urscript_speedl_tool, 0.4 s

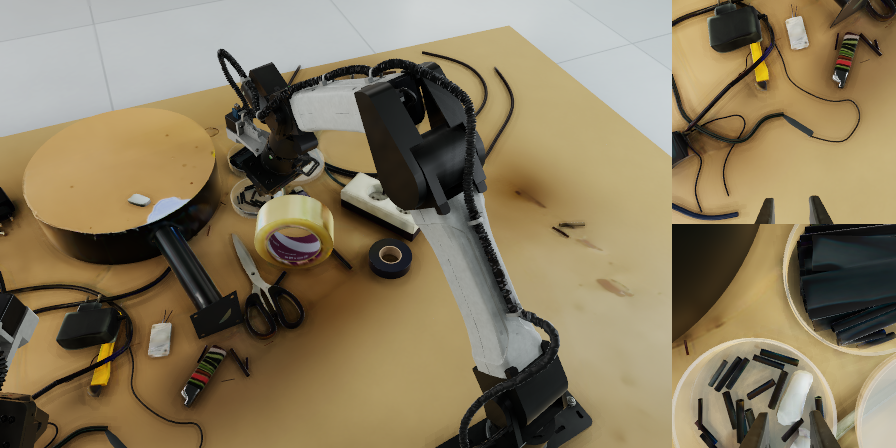R -114 664 682, -31 91 28, 67 0 74, 23. L -285 506 203, 6 86 50, 99 -1 -11, 20. Camera 691, 1 75 67, 100 -1 0

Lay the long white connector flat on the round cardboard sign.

speedl(in_tool([-0.002, 0.001, 0.006, 0.00, 0.01, 0.00]), a=5) # right
rq_move(195) # right
speedl(in_tool([0.000, 0.000, 0.000, 0.00, 0.00, 0.00]), a=5) # left
rq_move(199) # left
